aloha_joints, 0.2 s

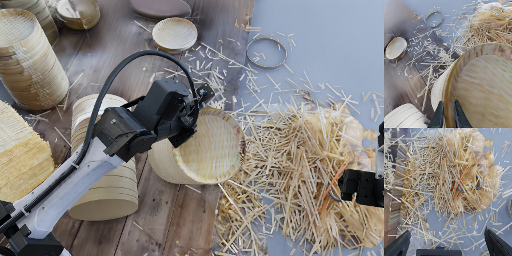R joints -13 77 98 -84 -7 -12, 273 -350 305, 48 2 -88, 2 -100 -1, 92. L joints -37 98 110 -56 -8 15, 377 55 321, 66 -32 -68, -64 -72 -28, 12. Camera -26 -19 954, 51 8 -86, 16 -99 0
[-0.651, 1.702, 1.914, -0.982, -0.138, 0.259, 0.13, -0.228, 1.337, 1.706, -1.464, -0.119, -0.204, 1.00]

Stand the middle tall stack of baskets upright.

[-0.523, 1.728, 1.892, -0.969, 0.059, 0.312, 0.00, -0.228, 1.337, 1.706, -1.464, -0.119, -0.204, 1.00]
